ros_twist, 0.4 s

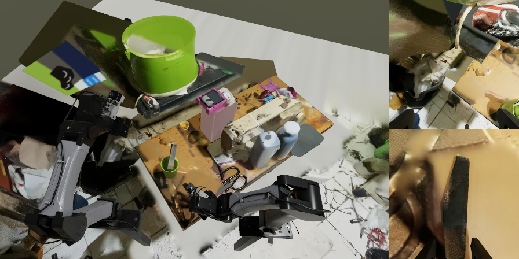R 88 -37 25, 43 37 -82, 77 -63 12, 39. L 294 278 309, 68 -14 -72, -28 -96 -8, 92. Camera -190 -31 993, 55 3 -83, 5 -100 0

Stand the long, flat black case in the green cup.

right_twist: {linear: {x: 0.000, y: -0.004, z: -0.003}, angular: {x: -0.02, y: 0.00, z: 0.00}}
right_gripper: {position: 0.039}
left_twist: {linear: {x: 0.000, y: 0.000, z: 0.000}, angular: {x: 0.00, y: 0.00, z: 0.00}}
left_gripper: {position: 0.092}
